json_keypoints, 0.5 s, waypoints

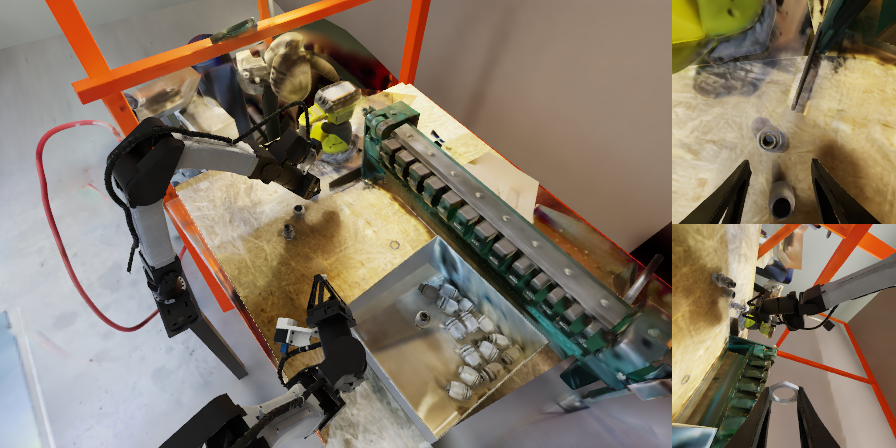R 283 -21 204, 29 96 0, -36 11 93, 26. L 430 304 68, 54 15 -83, 36 -93 7, 57. Camera 137 -301 875, 30 47 -83, 85 -52 1
{"right": {"points": [248.2, -135.7, 204.2, 290.7, -23.2, 182.9, 274.5, -18.3, 225.1]}, "left": {"points": [365.2, 286.4, 167.7, 443.7, 268.1, 70.8, 416.1, 340.1, 65.6]}}

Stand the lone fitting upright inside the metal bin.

{"right": {"points": [248.2, -135.7, 204.3, 286.1, -21.8, 194.7, 279.0, -19.6, 213.3]}, "left": {"points": [378.0, 294.6, 168.5, 459.4, 285.6, 72.6, 430.8, 357.7, 72.9]}}
